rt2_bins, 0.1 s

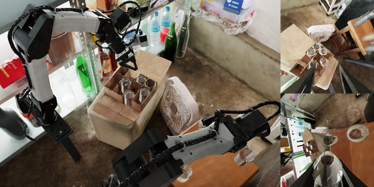R 379 -253 261, 46 41 -79, -22 -81 -54, 51. L 392 149 235, 29 -54 -79, -57 -76 32, 59. Camera -32 -327 960, 39 40 -83, 72 -69 0

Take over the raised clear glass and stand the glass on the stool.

0 127 120 128 118 129 125 233 128 131 125 136 131 128 92
